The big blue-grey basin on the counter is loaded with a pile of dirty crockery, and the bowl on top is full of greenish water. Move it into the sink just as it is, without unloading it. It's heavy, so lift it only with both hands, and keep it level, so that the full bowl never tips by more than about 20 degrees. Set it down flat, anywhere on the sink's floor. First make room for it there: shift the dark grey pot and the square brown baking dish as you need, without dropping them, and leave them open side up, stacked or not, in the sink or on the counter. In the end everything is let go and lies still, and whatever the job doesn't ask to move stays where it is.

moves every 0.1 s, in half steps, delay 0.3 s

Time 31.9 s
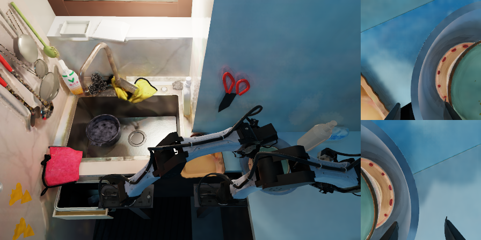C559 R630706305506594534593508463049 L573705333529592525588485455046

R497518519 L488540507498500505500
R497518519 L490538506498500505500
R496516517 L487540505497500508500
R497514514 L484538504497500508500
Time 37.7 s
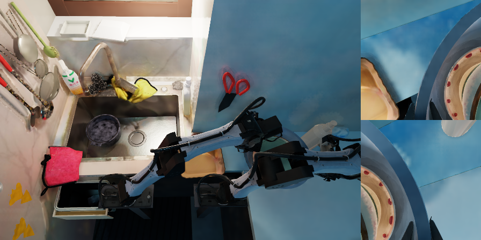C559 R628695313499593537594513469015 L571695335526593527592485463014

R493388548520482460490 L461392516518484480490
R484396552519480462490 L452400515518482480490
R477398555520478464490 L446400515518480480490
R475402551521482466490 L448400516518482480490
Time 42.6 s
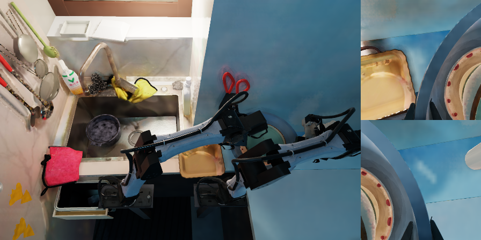C559 R612682328499591541599506490016 L553684337522591536597483483015

R461510494485496489490 L437486510503508503490
R461510488485500489490 L435486515508512503490
R461510479482504488490 L434484518510518504490
R463510472481508486490 L433484520511522506490
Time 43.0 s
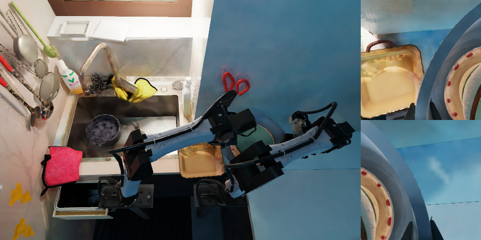C559 R603685331495593537600508494016 L543685337519593533598484488015

R463512467481510486490 L433484520511524506490
R464512463480512487490 L433484520513524506490
R465512462480510487490 L434486518513522506490
R465512460479510485490 L432486514511520506490
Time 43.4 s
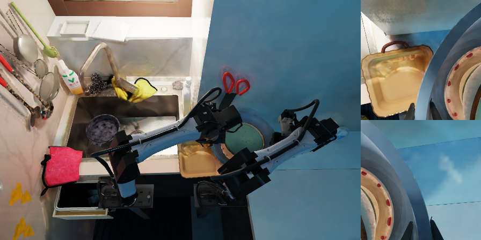C559 R593685331496593537599508492016 L534686338520593531598484486015

R465516460477508485490 L431488510512518508490
R467518461477506485490 L432490508512516508490
R468518463476504484490 L430492502512514508490
R468520463476502484490 L429492500512512508490
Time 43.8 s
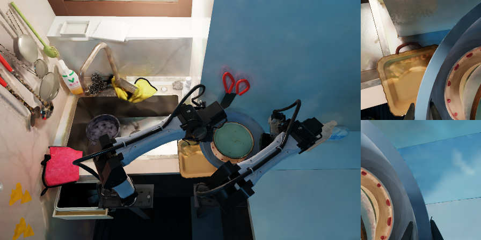C559 R583685330498593537599507487016 L524685340521593531597484481015

R469522465476500482490 L426494497510510509490
R471524464476500482490 L424494494510508509490
R471526466475500480490 L424496494510506509490
R474524467476500477490 L422496494512506508490
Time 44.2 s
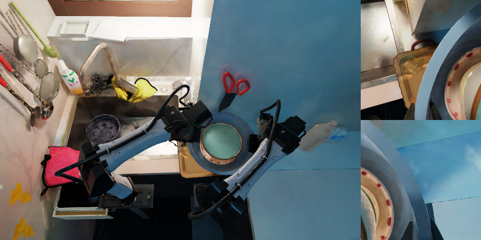C559 R572685329498593537599507488016 L513685339521593531597485481015

R477526475480500476490 L421498495512506508490
R480526482483502473490 L419500496513504510490
R479530491484500472490 L414502495513502510490
R480530497486502469490 L413502494513500512490
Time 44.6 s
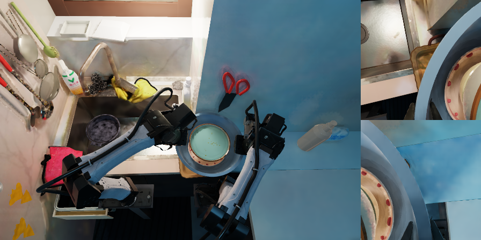C559 R560685329496593538599508492016 L500685336519593532598485485015

R506530493486506469490 L439502498513504510490
R507532497487508467490 L439504498511502511490
R499534503488506464490 L432510497509500512490
R505534507490506463490 L435508498510500513490
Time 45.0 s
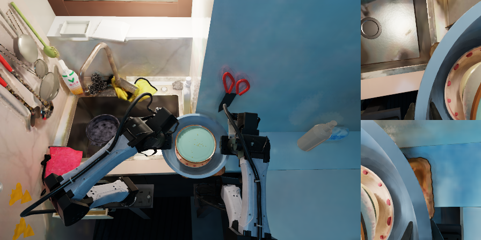C559 R547686330492592539600508501016 L487686333517592535598485491015

R502534510492506464490 L432510497508500514490
R496538517494506464490 L425514500506500515490
R499538518494506464490 L429512500506500515490
R496536521498508462490 L426512504507502517490
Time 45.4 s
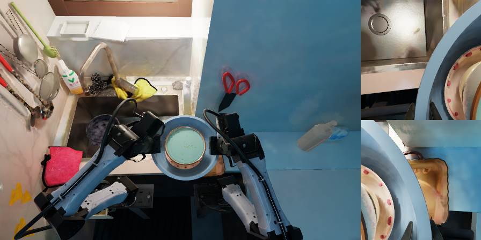C559 R537687330489591539599509508016 L477687330516592536599484496014

R495538526500508461490 L425510511509504516490
R500536528502510461490 L430508513509504516490
R499536535503510460490 L430508519507506517490
R497534540506510461490 L426508525509508516490
